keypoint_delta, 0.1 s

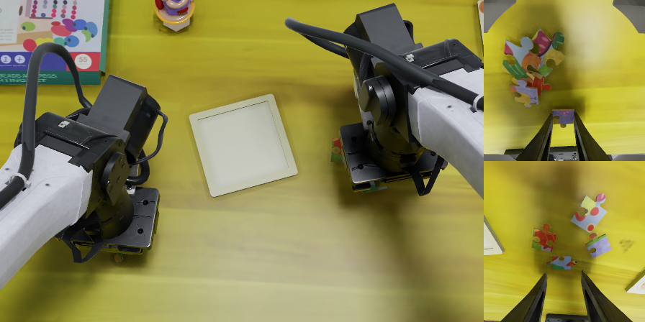R 145 819 248, 1 100 -1, 98 -1 19, 46. L -151 834 177, 1 100 -7, 99 -2 -10, 28. Camera 853, -1 95 31, 100 2 0

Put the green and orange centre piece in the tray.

R500500500505500501496500499 L502497501492502514502500512
